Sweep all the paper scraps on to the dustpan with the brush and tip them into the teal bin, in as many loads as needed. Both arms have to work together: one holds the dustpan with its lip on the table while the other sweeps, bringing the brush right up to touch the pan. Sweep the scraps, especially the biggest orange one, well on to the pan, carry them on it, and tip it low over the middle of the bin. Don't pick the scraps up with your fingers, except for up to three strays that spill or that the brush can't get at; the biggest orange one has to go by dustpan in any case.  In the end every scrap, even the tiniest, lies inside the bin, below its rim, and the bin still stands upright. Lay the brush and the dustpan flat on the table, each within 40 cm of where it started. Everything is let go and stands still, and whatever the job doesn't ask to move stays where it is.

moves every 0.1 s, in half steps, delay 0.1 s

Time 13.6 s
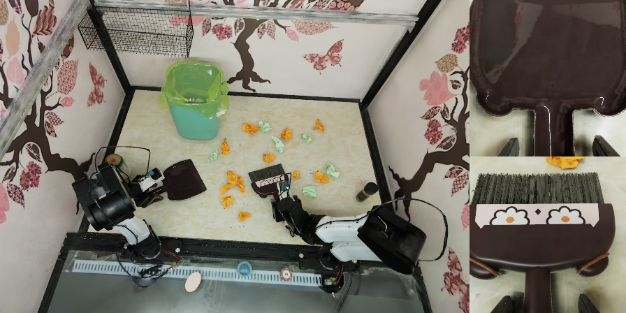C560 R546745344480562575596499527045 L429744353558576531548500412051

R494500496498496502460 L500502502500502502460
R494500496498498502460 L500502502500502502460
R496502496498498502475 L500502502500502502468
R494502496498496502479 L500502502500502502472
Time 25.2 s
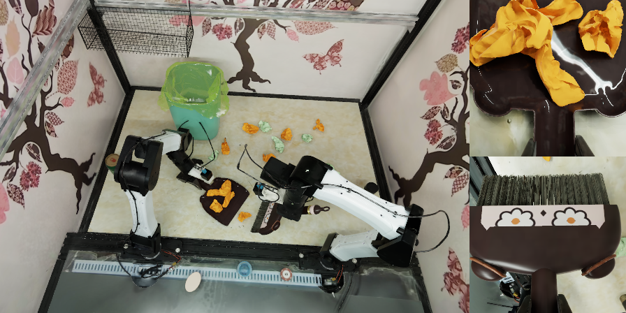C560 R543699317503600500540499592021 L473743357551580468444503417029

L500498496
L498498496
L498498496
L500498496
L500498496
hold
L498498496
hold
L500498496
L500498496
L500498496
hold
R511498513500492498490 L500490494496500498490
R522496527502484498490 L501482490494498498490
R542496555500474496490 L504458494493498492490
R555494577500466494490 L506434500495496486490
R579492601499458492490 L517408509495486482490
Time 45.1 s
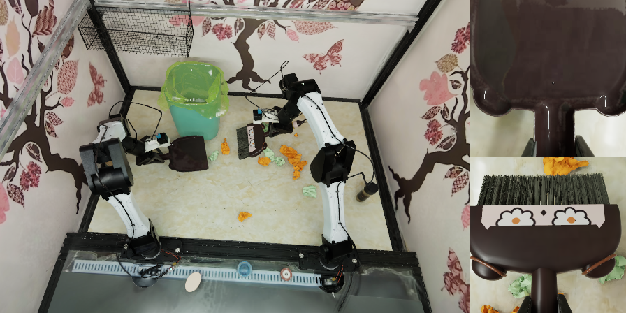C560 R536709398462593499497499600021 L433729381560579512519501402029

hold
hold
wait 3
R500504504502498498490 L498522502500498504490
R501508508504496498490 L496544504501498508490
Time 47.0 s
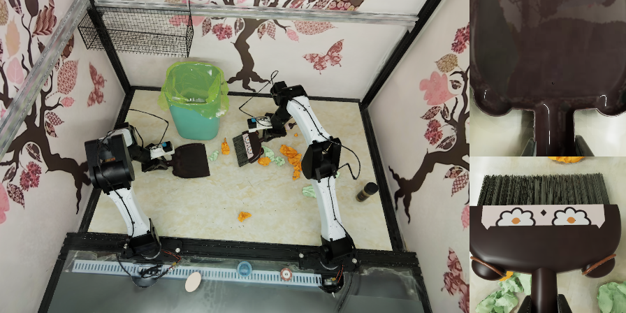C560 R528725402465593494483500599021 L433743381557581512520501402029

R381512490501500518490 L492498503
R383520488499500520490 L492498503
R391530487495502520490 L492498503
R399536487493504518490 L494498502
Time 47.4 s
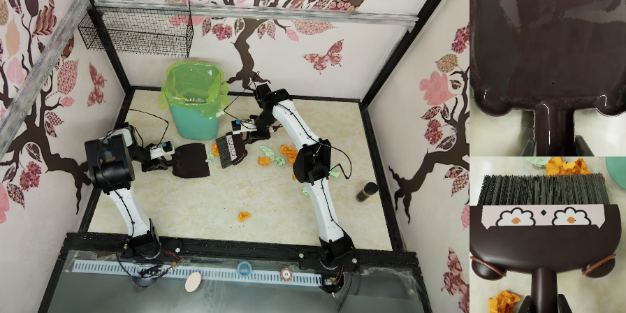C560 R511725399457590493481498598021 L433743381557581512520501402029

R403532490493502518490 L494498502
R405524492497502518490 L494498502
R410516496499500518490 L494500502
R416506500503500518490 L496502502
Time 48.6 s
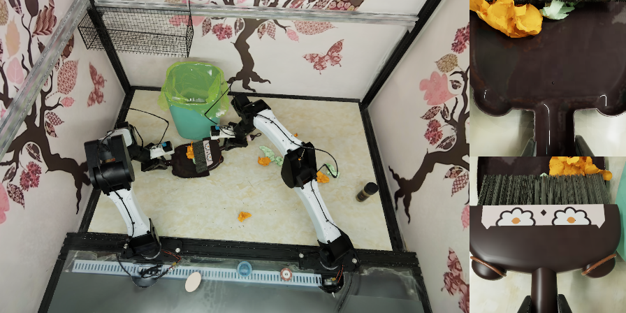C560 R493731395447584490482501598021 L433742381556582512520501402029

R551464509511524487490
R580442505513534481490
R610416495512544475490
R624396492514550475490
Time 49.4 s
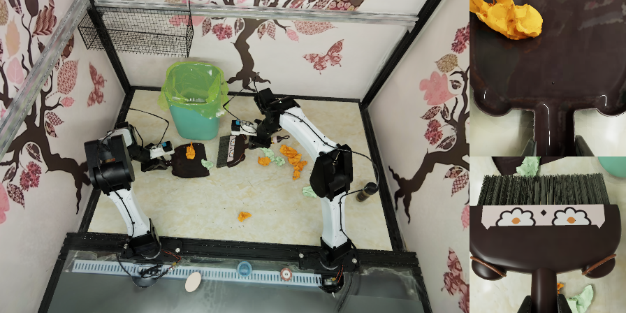C560 R520710383465593505513500599021 L433742381556582512520501402029

R553456368499514452490 L505458484503504486490
R552462354499520452490 L505432482507502482490
R566466351501536456490 L512406473506504474490
R573464359505548460490 L524390466506506468490
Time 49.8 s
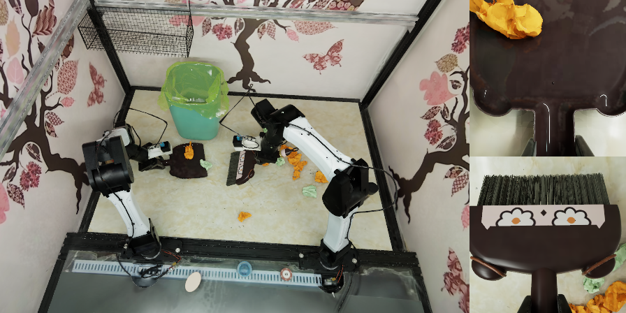C560 R526704359485599501518501598021 L430737380555582514517505402029

R577474361506550466490 L562414462498524466490
R577480363504550468490 L591444458490538465490
R578490371504546474490 L616470436486546471490
R574494381505542478490 L633482413484548475490
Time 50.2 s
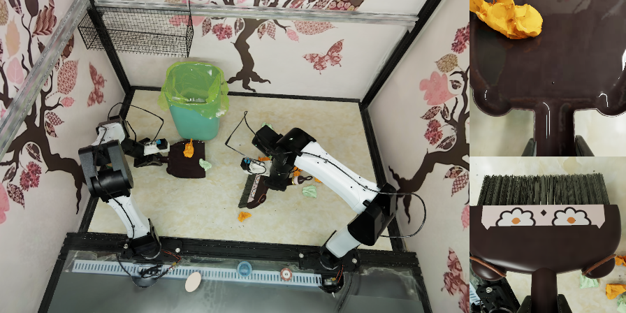C560 R536700334499600502537499593021 L436728376559581506499508400029

R566498403507532482490 L637490395485544479490
R553498422507526485490 L633488387487540481490
R537498453507518489490 L626484409487546485490
R526500472507512489490 L620488434483554487490
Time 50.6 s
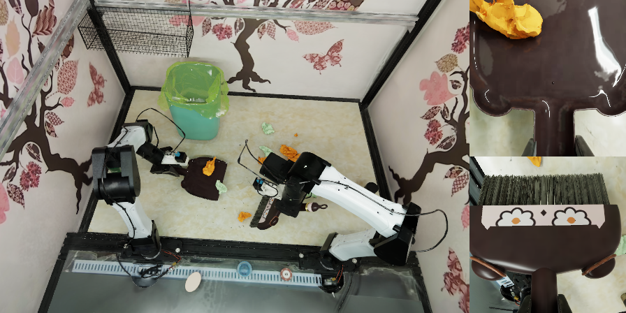C560 R544699317504600500547498588021 L458729361558580484466506406029

R503500490502504498490 L604498461483552489490
R484500495496500502490 L589504476484544493490
R484500501 L559534478486524499490
R486500505 L538558475486508505490
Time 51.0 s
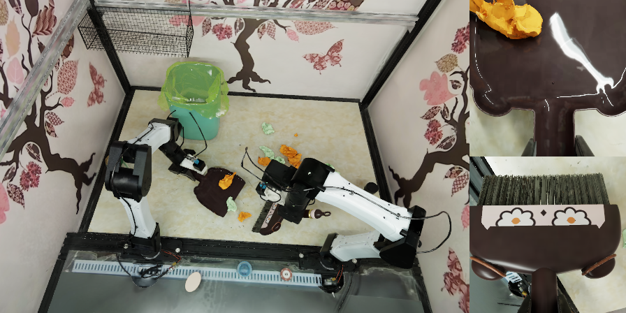C560 R544699314503600497549501587021 L470731360551581471444506418029

R489500509 L522570474488498507490
R491498511506498500490 L516574473488494507490
R493498513506498500490 L517554479488492501490
R493498513506498500490 L519534483490490495490
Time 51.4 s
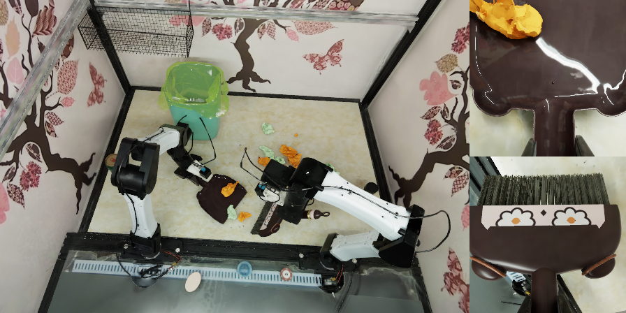C560 R543700314503600496549502587021 L471740358544585471441504420029

R495496510508498501490 L517522487489490493490
R497496508506498502490 L515518487489492493490
R498498506 L513514489489494493490
R500498504 L513514487489494493490
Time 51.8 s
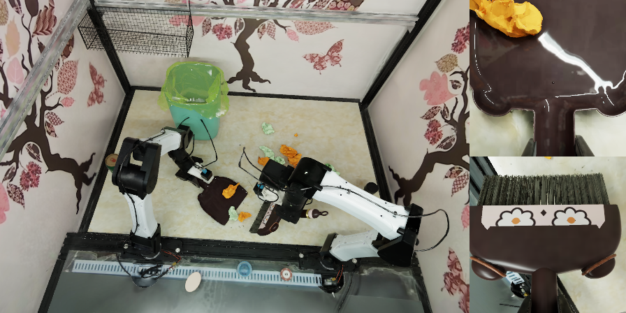C560 R542699315503600498548500588021 L472741358545585471442503419029

L513514487489494493490
L513514487489494493490
L511512489490494495490
L507508491494496496490
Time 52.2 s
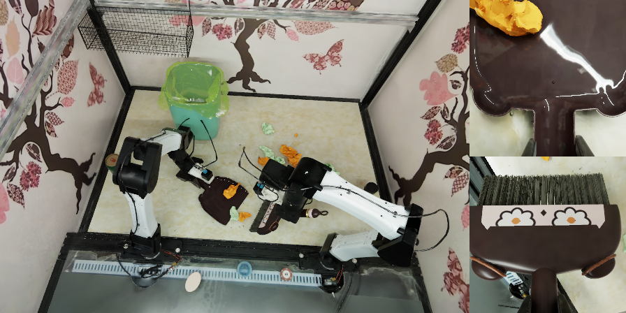C560 R542699315503600499548500588021 L473743357547583470443503418029

L506502494
L502498494
L500496496
L500496496
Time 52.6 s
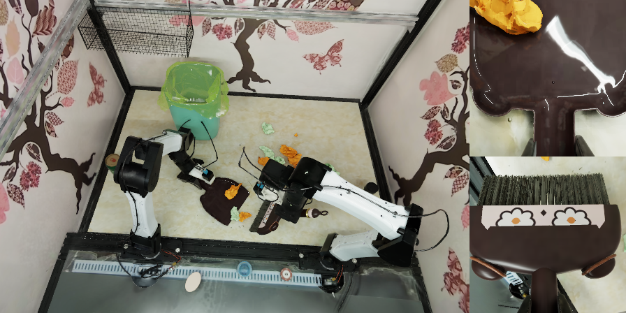C560 R542699315503600499548500588021 L473743357548582470444503417029

L500496496
L500496496
L500496496
L500496496
L500496496
L500496496
L500496496
L500496496
L500496496
L500496496
L500496498
L500498496
L500496498
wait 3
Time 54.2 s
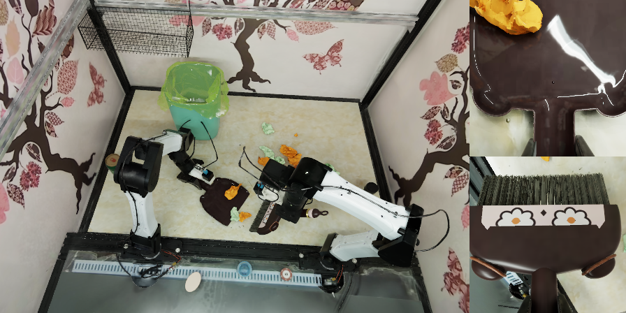C560 R542699315502600499548500588021 L473743356548582469444502417029

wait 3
R492516501498504494490 L500504502
R484532503495508490490 L500510500500500498490
R478556501487512479490 L500508500
R476576498480516471490 L500506502
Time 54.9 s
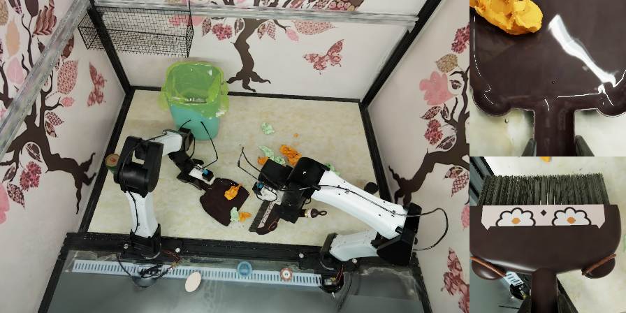C560 R541701316505600497549500587021 L473743356548582469444501417029

R476580496478516469490 L502506502
R476572494480516473490 L502506502
R459546511489512489490 L502506502
R444526526498508500490 L500506502
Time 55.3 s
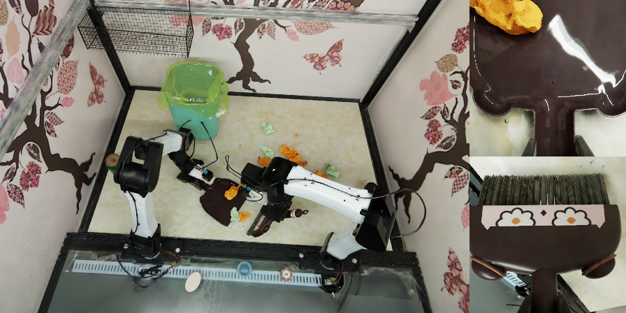C560 R536712317519597488554500584021 L473743356548582469444501417029

R425510543505504510490 L500506502
R417504552509504515490 L502506502
R423508551507504514490 L502506502
R429510551507502512490 L502506502
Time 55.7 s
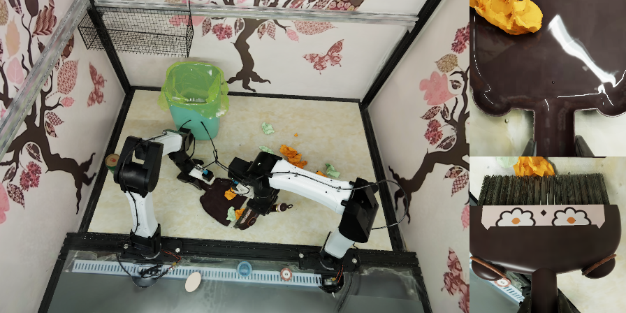C560 R522713325510599493555500584021 L473743356548582469444502417029

R437512546507502510490 L502504502
R443514544507502508490 L502504500
R460518533
R472522524
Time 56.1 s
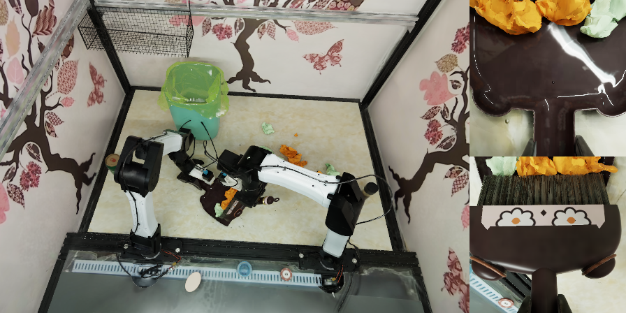C560 R514714331505600496555501583021 L473744356548582469444502417029

R487520515
R495514508
R498510506
R500508504
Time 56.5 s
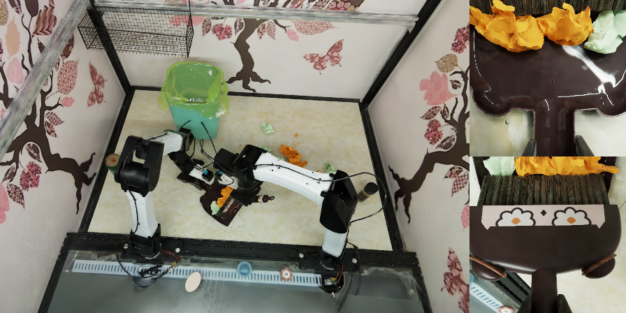C560 R513715332505600496555501583021 L473744356548582469444502417029

R521498491498502496490
R543486477495502492490
R567464459498502494490
R588440442
R603424445502502500490
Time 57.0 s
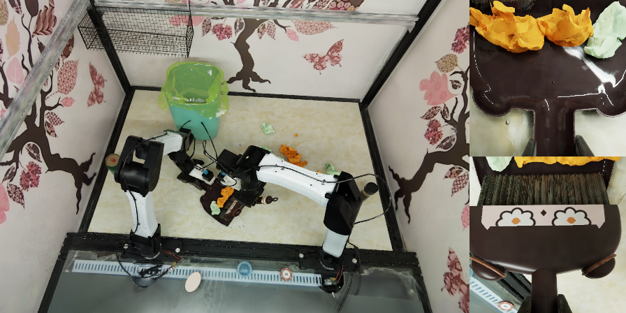C560 R520709328504600496555501583021 L473744356548582469444502417029

R605422453504504502490
R600446491504508502490
R592470526506512502490
R583496579506522504490
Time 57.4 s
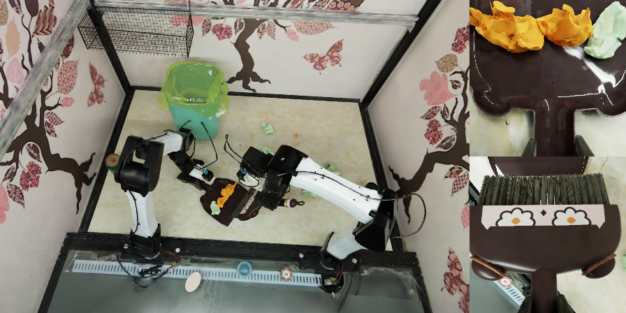C560 R534698328498600501561500579021 L473744356548582469444502417029

R576510613506528506490
R573510639504534506490
R568510648502536506490
R564506650500536502490 L500480500496498494490
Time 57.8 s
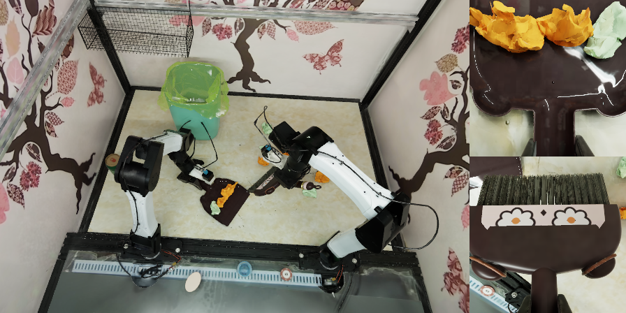C560 R547699347498600503577500564021 L473744356548582469444502417029

R566504644498538502490 L502460500489496487490
R564504644500542504490 L503418508485488481490
R566506644502546506490 L499384516484482475490
R564510652511546509490 L491354515485460479490
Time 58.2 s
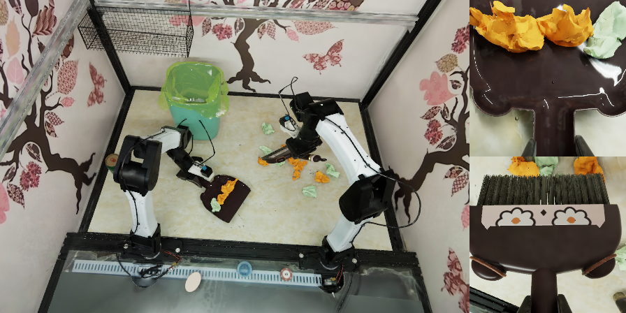C560 R559699373498600507590499544021 L473736359555577468448502415029

R563514660519548513490 L482332505485444481490
R560518652523546513490 L474310498487430485490
R556520649525544512490 L472300500489424485490
R546518625523538509490 L470304500491422487490
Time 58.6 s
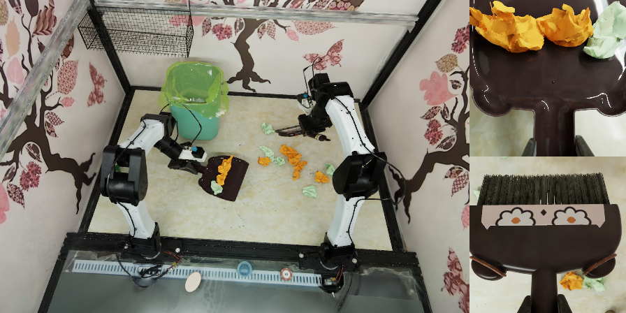C560 R573702399497598518598499518021 L468707364569571489480505402029

R539516608520532507490 L468312500491424485490
R525512576516524505490 L470328500495432486490
R518508557512518503490 L472344502497438486490
R503504520504508500490 L478374501499450490490
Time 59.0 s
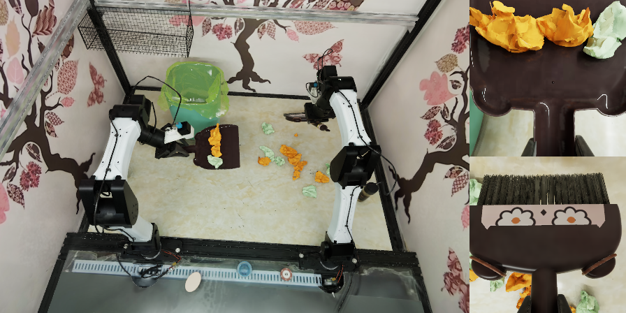C560 R577704409498597524600500508021 L463683366572568512510507401029

R493502492496502498490 L482398503503460492490
R493504484494500498490 L486440495496472496490
R495502488 L489472491490482501490
R496502494 L491486491490488503490
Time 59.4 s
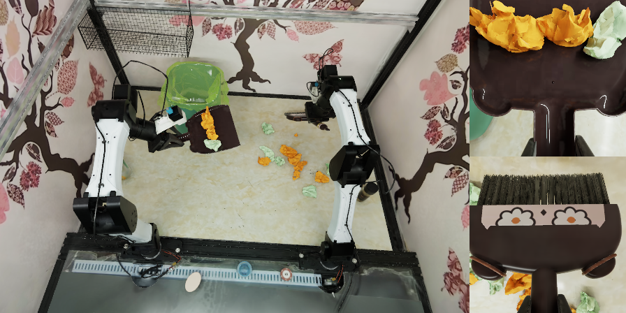C560 R577705408498597522600500508021 L461673365572567520526501403029

R496500498 L492490497496492504490
R494500500 L492490503502494504490
R494500500 L492492507504494506490
R494500500 L493492509506494506490
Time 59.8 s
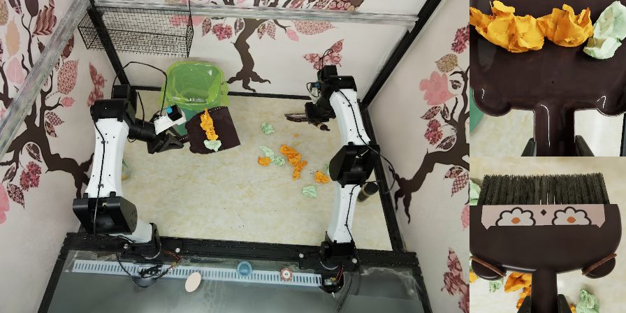C560 R577705408499598522600500508021 L461673364572567519527498404029

L491492509506496506490
L493492509508496505490
L495492508508498503490
L496494506506498502490
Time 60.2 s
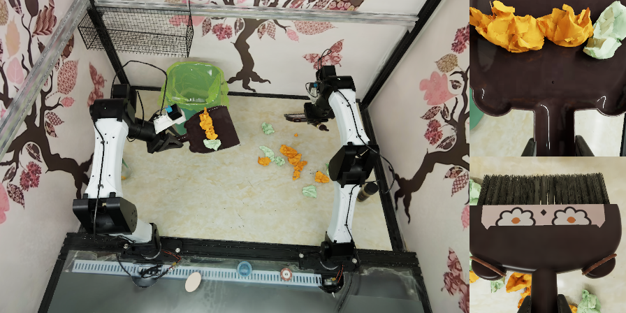C560 R577705408499598522600500507021 L460673365570568520528499404029

R502496502 L496494504
R500496502 L498494502
R500496502 L500494500
R502496502 L500496498
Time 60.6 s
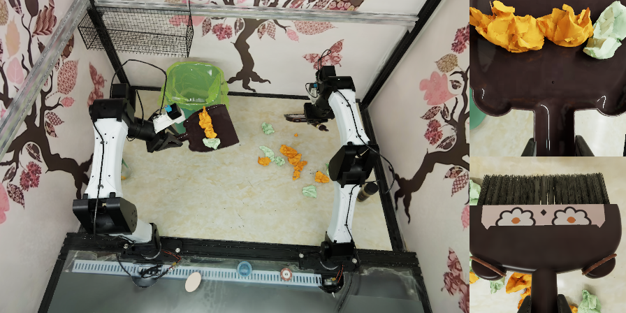C560 R577705408499598522600500507021 L460672365570568522529501404029

R500496500
R500496500
R500496500
R500496500
R500496500
R500496500
R500496500
R500496500
R502496500
R502496500
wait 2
R490496499502488502490 L501504518498488504490
R478494497502476504490 L502508536498476506490
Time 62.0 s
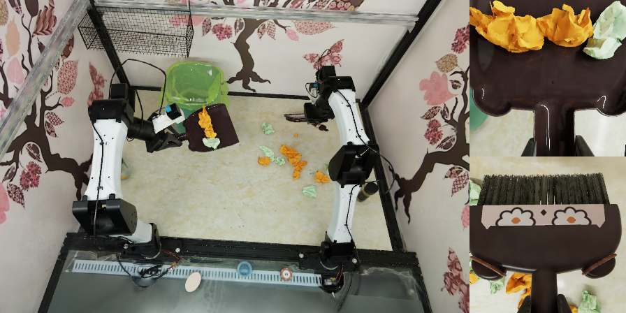C560 R577705408499597522600500509021 L459672366569568524531502405029

R470518498496470504490 L505504568501454508490
R464544496490468503490 L504502594501434508490
R472578500484476499490 L509494628502410506490
R482608501476486496490 L509486660504392504490
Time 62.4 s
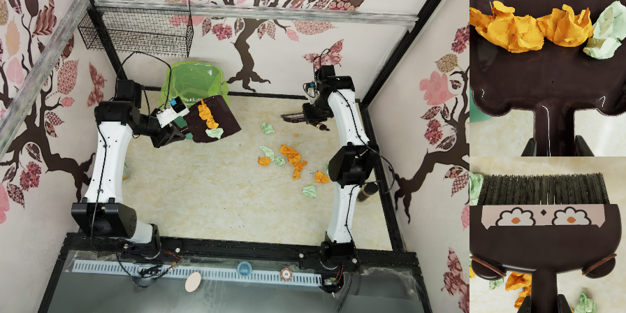C560 R574705408496597522598499519021 L461672375560571537550503413029

R494614494472494494490 L513486666504384502490
R501612486467496492490 L513486666504378502490
R511568453467498492490 L516486645502388498490
R519524425467496492490 L518484621500398496490
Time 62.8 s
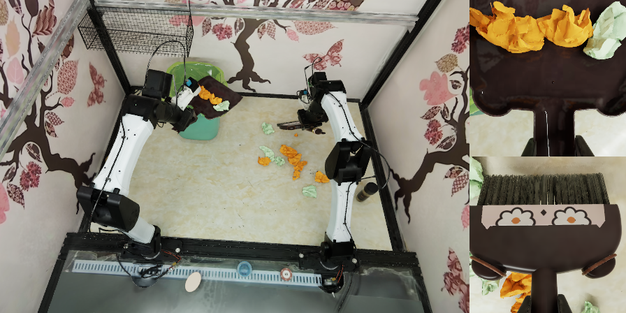C560 R574716407498599513598499521021 L468674395534576555583504444029

R526506402465498492490 L528480588490418477490
R531488388463498492490 L538482562479434457490
R529478392468500494490 L529484542474444444490
R531484398468500494490 L520484535472448438490
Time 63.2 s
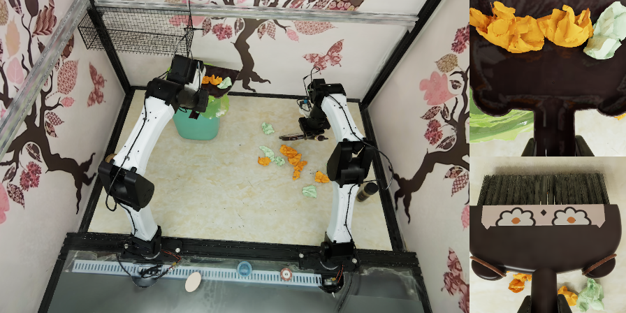C560 R576715395501600500598499521021 L474671406526576559596487474029

R525496420472500496490 L518482535472450436490
R518504441478500497490 L517480539472450436490
R505492478494498502490 L519478545474452436490
R496474502506498506490 L521478547476452435490
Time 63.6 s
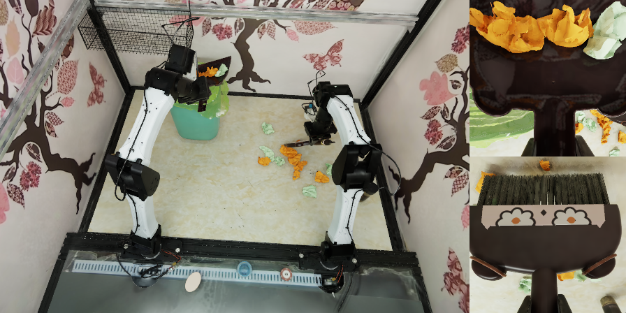C560 R579712388502600494598499520021 L475668411536574556590456500029

R486448525523494511490 L517476551478452433490
R475428544535490516490 L514474557480450433490
R448442556535472518490 L508468560482450433490
R424462561531454518490 L504460564484450435490
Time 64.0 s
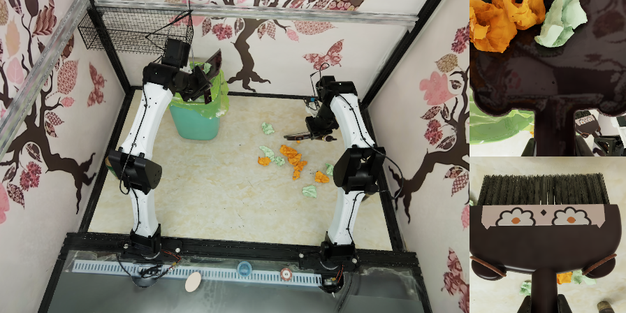C560 R577703393499600510597499523021 L475667416545570555570434527029

R394498571527436518490 L498460558486454437490
R371522581527422518490 L494458557486458437490
R368548591525426520490 L489474543487466449490
R374562595524432522490 L486492533485472457490
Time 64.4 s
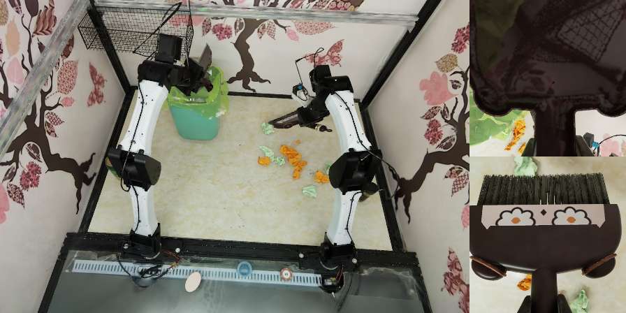C560 R561699404486596524585499553021 L473663421551562559541422547029

R397566583519446519490 L490500525490482473490
R417562572515456517490 L493498516495488482490
R451578547502466504490 L497484512506494494490
R476598532491472493490 L499484512510498499490
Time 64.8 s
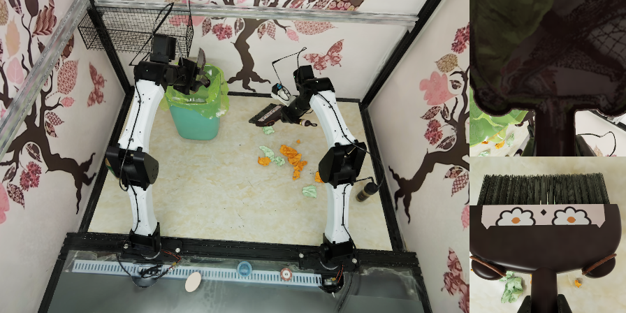C560 R549708415475593527570498571021 L471666422553562558530422556029

R493612516483478487490 L504484504517504513490
R500616506477482484490 L508482497522510525490
R529588490477488484490 L511482485531522544490
R555558480477494484490 L514482473536530560490
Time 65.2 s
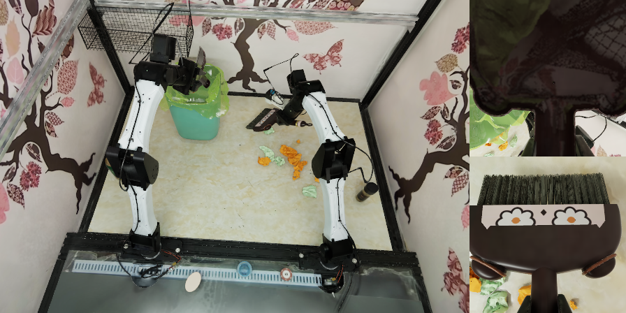C560 R549719418479596521565498576021 L471666422551563558538423551029

R573524455475498482490 L515490457541544577490
R582504440475500480490 L510500445544552589490
R585500426472498476490 L497502426548554595490
R582490414470496476490 L486498413553556597490
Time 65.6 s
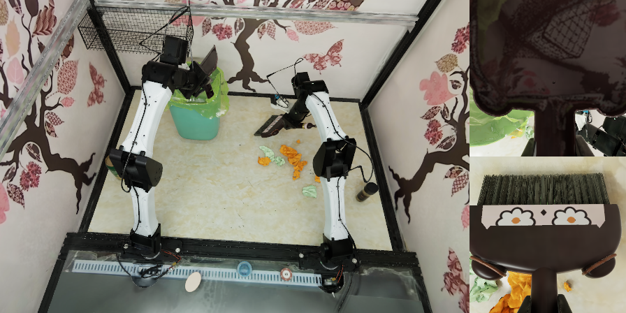C560 R561720411489599511566499576021 L476667412541572556578440519029

R582482406468496474490 L486496403554558595490
R586480406468496472490 L492488408558560590490
R588486410470496472490 L518492413562564582490
R588490414472496472490 L540496415563566572490
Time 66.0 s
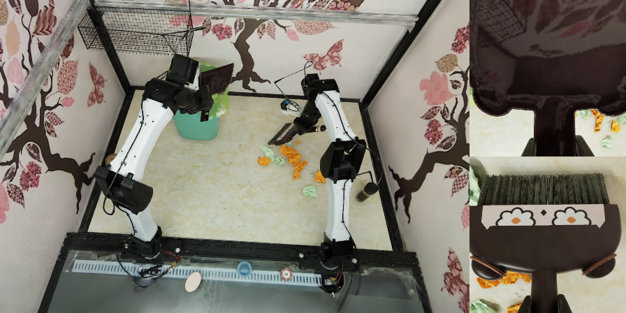C560 R572715402500600503565498576021 L478668394533575557594471484029

R587494416474496476490 L566506411558568560490
R584496414475496480490 L580512410553566549490
R569502423477496487490 L589532416538554534490
R554504432479496491490 L591550422524544524490
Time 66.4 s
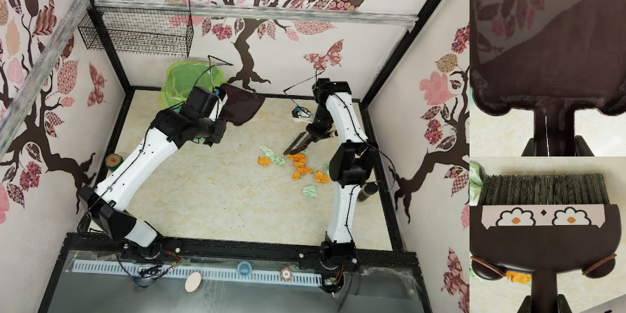C560 R584712392509599496565497576021 L493673373538574556582501443029

R523504452484496503490 L590570432513530511490
R500504466489496513490 L592582438508522503490
R489486479500496524490 L592598442508518497490
R485472483508496534490 L596602443511516491490
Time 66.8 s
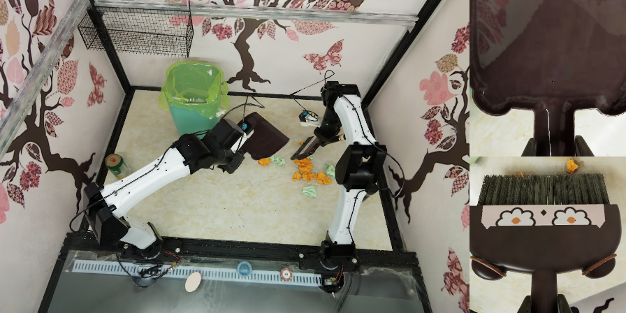C560 R587711389507600495565499576021 L507690356542579545567507426029

R487456489516496535490 L599610447513514489490
R487450491518496537490 L601616447513514489490
R487464491512496529490 L597612451511514489490
R487484491506496524490 L591606452511514487490
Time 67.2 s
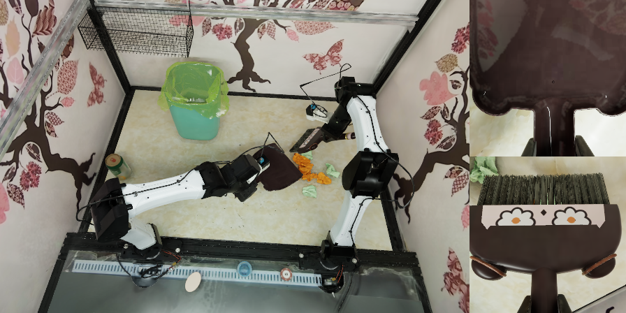C560 R588701388494599509566497575021 L520713342546581537554507416029

R494508500499498512490 L576584461511510487490
R499520512496500502490 L564570468511508489490
R501522510 L542542471501508492490
R500522506 L524526470492508497490
